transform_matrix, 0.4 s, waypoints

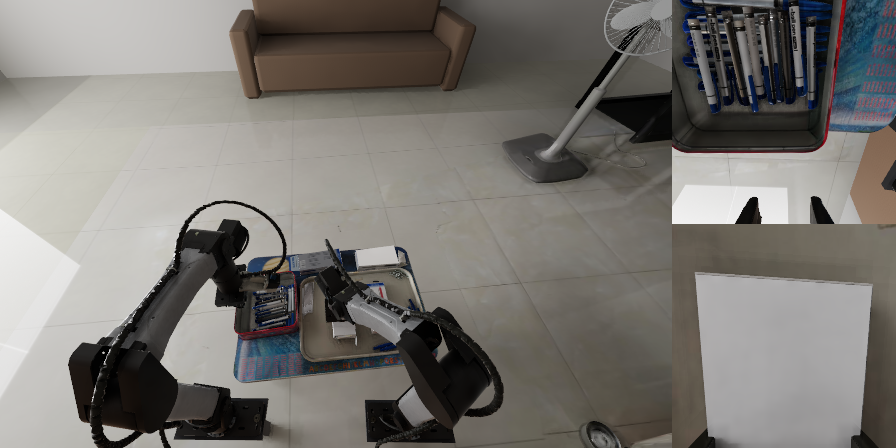R 265 -67 39, 32 2 -95, 9 -100 1, 60. L 242 203 162, -1 0 -100, -99 -17 1, 30. Camera -53 -47 824, 64 0 -76, 1 -100 1
right matrix: 0.944 0.093 0.316 0.265 0.091 -0.996 0.021 -0.067 0.316 0.008 -0.949 0.039; gripper: 0.060
left matrix: 0.171 -0.985 -0.012 0.242 -0.985 -0.171 0.001 0.203 -0.003 0.012 -1.000 0.162; gripper: 0.030

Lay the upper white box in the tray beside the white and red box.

right matrix: 0.941 0.110 0.321 0.270 0.105 -0.994 0.034 -0.061 0.322 0.002 -0.947 0.031; gripper: 0.086
left matrix: 0.163 -0.987 -0.006 0.242 -0.987 -0.163 0.010 0.203 -0.011 0.004 -1.000 0.162; gripper: 0.031
